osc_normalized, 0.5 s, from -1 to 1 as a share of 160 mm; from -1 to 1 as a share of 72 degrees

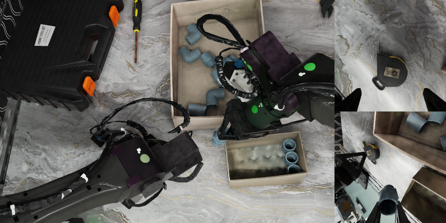R 226 -2 156, -17 59 -79, 31 -73 -61, 22. L 167 187 89, 29 30 -91, 78 -62 4, 94. Camera -1 -5 868, 35 16 -92, 6 -99 -15

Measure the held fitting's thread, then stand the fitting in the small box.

[-0.001, 0.016, -0.001, -0.012, 0.041, -0.022, 0.76, -0.004, 0.004, -0.004, 0.001, 0.000, -0.002, -0.99]
